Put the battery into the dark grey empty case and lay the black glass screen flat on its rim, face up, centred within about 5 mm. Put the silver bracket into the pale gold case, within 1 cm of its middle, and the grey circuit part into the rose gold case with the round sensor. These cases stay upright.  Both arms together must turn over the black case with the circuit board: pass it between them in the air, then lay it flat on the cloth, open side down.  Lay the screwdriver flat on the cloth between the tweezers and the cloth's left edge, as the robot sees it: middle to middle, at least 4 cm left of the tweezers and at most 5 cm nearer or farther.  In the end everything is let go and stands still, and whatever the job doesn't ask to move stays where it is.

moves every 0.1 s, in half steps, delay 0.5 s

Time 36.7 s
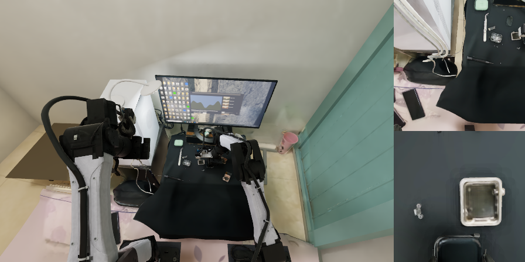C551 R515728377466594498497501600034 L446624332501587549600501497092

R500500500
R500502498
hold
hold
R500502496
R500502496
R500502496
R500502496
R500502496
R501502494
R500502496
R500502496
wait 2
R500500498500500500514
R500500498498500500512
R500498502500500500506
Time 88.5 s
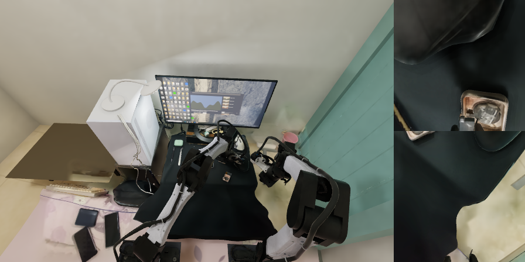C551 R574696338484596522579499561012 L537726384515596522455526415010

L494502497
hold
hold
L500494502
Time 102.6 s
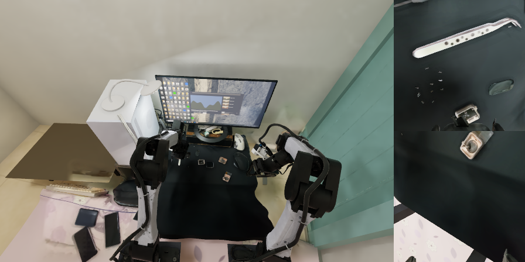C551 R560688339444583496582556511066 L481712379523595521534472590035

R440486523472532538500 L554420477519518442500
R436486520470532539500 L555424471517518443500
R434490516468534541500 L557426465515518443500
R432492514466534541500 L558424463515518443500
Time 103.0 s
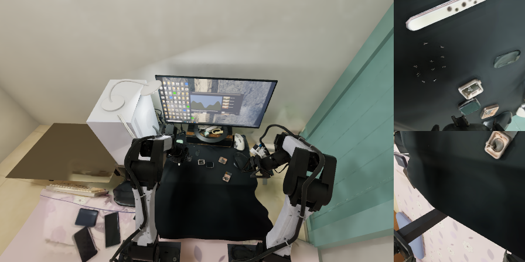C551 R553687341431572495572569490066 L485712375547586521531462587035

R433496512464534541500 L560422461513518441500
R431494510462532541500 L558422457511518441500
R431494508462532543500 L558422453509518441500
R431492508460532543500 L561424447507518440500
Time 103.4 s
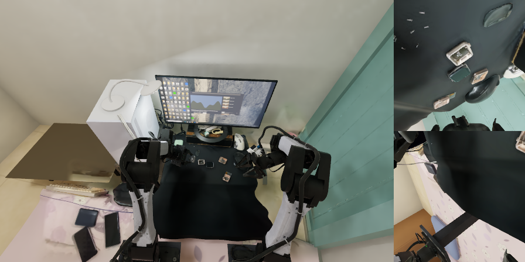C551 R545685343419559499557577471066 L491708370568570522526449582035

R449488503467524533500 L548434456500514456500
R454480500467522531500 L545444452491514461500
R457478504475520530500 L549450452493516463500
R456474500473518528500 L551454452493516465500
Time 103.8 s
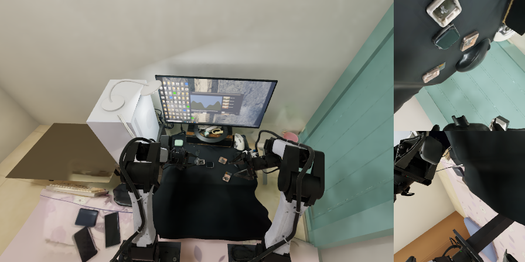C551 R536685345411546505539580454066 L499704366584549522517436575035

R462472497474514526500 L543470452485516470500
R466474495474512524500 L530488459478514480500
R470478495476510522500 L521496466477512488500
R468478493474508522500 L516492473487510493500
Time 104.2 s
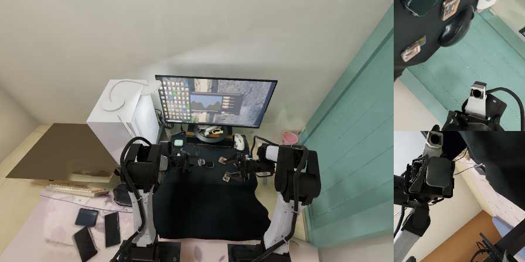C551 R530687346407536511524579443066 L502699363592532523508428569035

R471480491476508520500 L516490477493508493500
R471480489476508520500 L516492479493508493500
R471482487472508520500 L516490479494510495500
R475484486470504517500 L514492483494508495500
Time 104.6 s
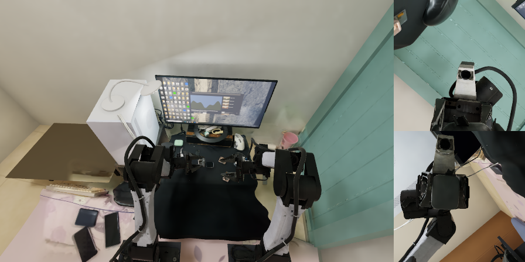C551 R525686347406528517511577437066 L506695359596521520501428570035

R481488484471500513500 L509492491
R487488487481498508500 L504492498
R489486489493498505500 L500496498
R489486489497496506500
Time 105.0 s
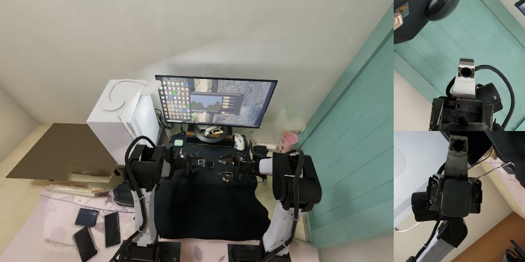C551 R522685348405523522504577436066 L507695358596520518501430571035

R489488491497496506500
R493490493 L500496502
R496492496 L500496502
R498496498 L500496502
